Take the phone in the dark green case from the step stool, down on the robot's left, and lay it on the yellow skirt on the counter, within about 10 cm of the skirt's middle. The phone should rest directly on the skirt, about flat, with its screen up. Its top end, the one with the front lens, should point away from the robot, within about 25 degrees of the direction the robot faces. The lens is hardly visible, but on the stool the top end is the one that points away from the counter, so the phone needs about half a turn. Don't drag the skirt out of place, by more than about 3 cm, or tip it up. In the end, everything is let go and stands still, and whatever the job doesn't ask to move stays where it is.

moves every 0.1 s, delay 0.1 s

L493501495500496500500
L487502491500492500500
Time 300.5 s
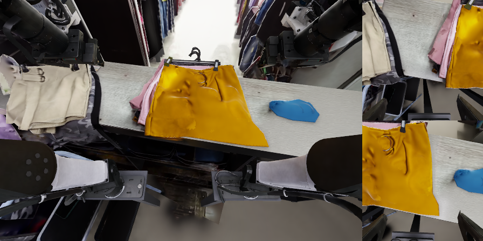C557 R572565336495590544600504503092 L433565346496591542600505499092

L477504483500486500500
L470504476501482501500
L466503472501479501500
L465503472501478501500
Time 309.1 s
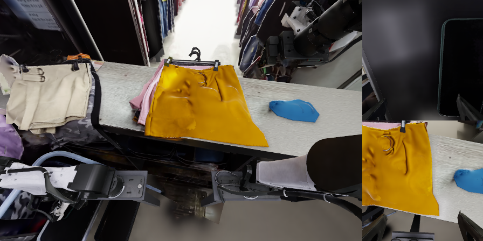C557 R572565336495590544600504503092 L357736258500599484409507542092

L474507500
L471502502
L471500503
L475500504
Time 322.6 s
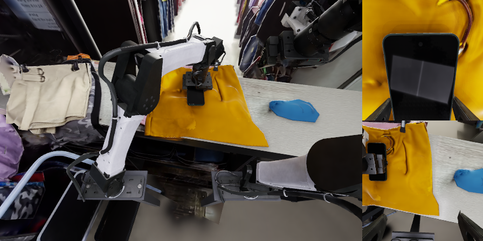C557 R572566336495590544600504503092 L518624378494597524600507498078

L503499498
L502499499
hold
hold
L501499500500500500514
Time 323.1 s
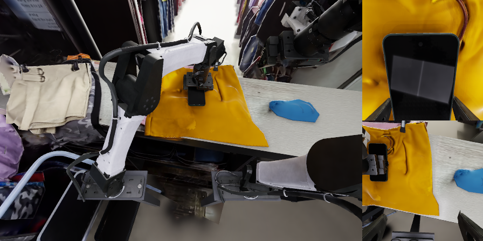C557 R572566336495590544600504503092 L519624378494597524600507497078

L501499500500500500514
L501499500500500500513
hold
L498499502
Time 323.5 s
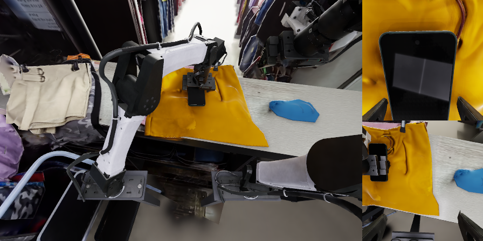C557 R572566336495590544600504503092 L519624377495597523600506497091

L498499502
L499491503
L499484503
L500465499
L500450494
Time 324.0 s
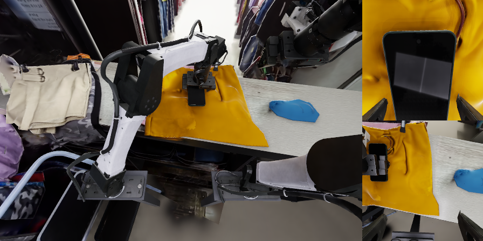C557 R572566336495590544600504503092 L519621376493597522600508496091

L502441482503499498500
L504437472504499497500
L502451478504498497500
L502459492507497495500
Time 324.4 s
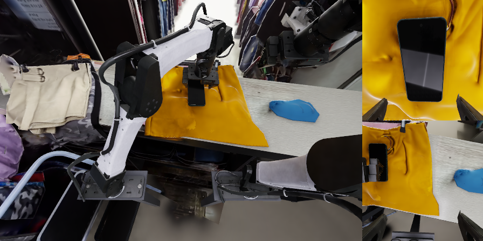C557 R572566336495590544600504503092 L519611369490598518599511494091

L499469502507496495500
L495478503506496497500
L495479503505497497500
L495480502505497497500
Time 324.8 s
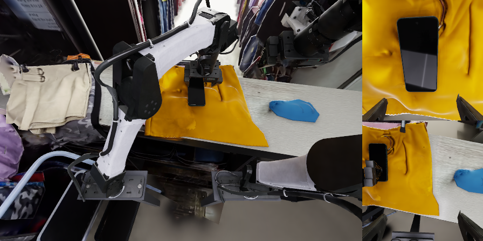C557 R572566336495590544600504503092 L520606368493598520599509494091

L495481501504497497500
L496487501503498498500
L498495501
L499503500
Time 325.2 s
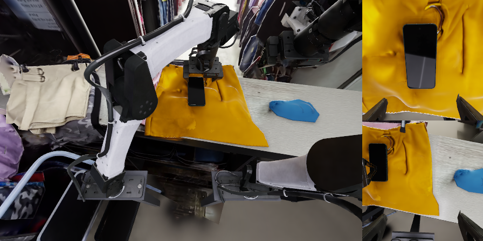C557 R572566336495590544600504503092 L520600368495597524600506497091

L500504500
L500505500
L500504500
L500504500
L500504500
L500504500
L500504499
L500504499
L500504499
L500503500
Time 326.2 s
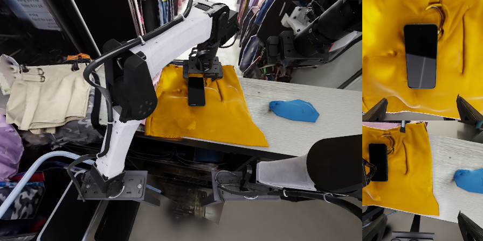C557 R572566336495590544600504503092 L519600368495597524600506497091

L500503500
L500502500
hold
hold
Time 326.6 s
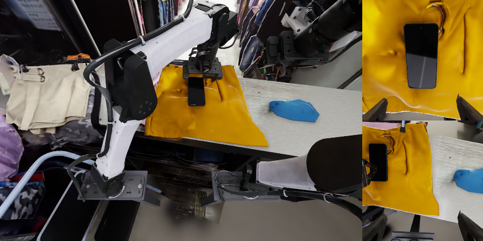C557 R572566336495590544600504503092 L519601368495597524600506497091

hold
hold
hold
hold
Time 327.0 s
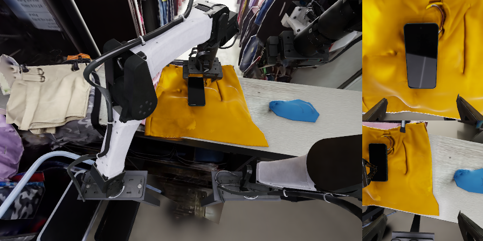C557 R572566336495590544600504503092 L519601368495597524600506497091

hold
hold
hold
hold
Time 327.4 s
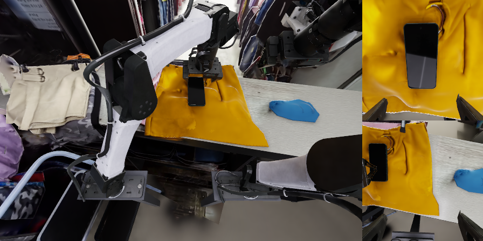C557 R572566336495590544600504503092 L519601368495597524600506497091

hold
hold
hold
hold
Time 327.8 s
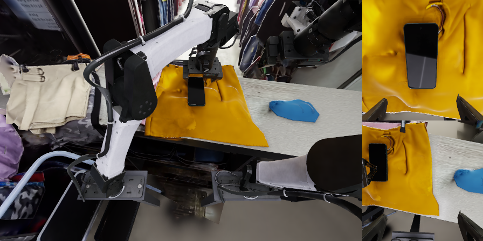C557 R572566336495590544600504503092 L519601368495597524600506497091

done
